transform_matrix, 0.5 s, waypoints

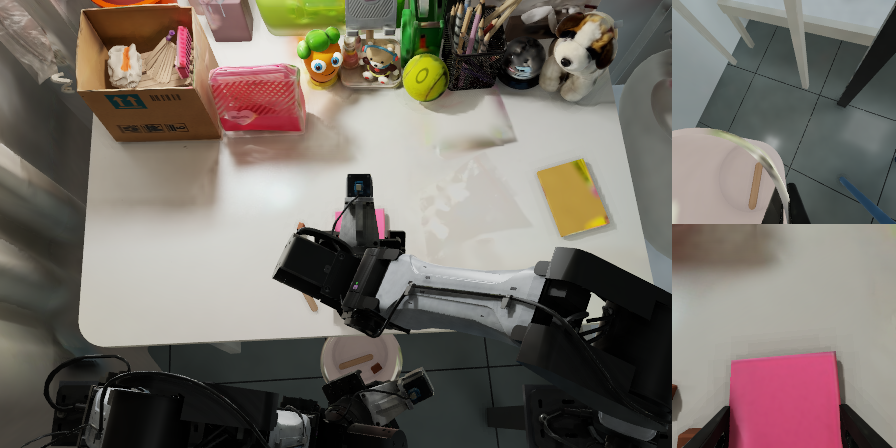R 237 9 18, 61 1 -79, 0 -100 -2, 70. L 40 -26 -80, 43 -46 -78, -86 -46 -20, 5. Camera -2 -1 851, 30 5 -95, 1 -100 -5
right matrix: 0.793 0.003 0.609 0.237 -0.008 -1.000 0.014 0.009 0.609 -0.016 -0.793 0.018; gripper: 0.070
left matrix: 0.265 -0.865 0.426 0.040 -0.760 -0.459 -0.460 -0.026 0.593 -0.202 -0.779 -0.080; gripper: 0.005

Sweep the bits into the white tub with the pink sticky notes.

right matrix: 0.787 -0.028 0.616 0.189 -0.036 -0.999 0.000 0.000 0.616 -0.022 -0.788 0.019; gripper: 0.064
left matrix: 0.265 -0.865 0.426 0.040 -0.760 -0.460 -0.460 -0.026 0.593 -0.202 -0.779 -0.080; gripper: 0.000
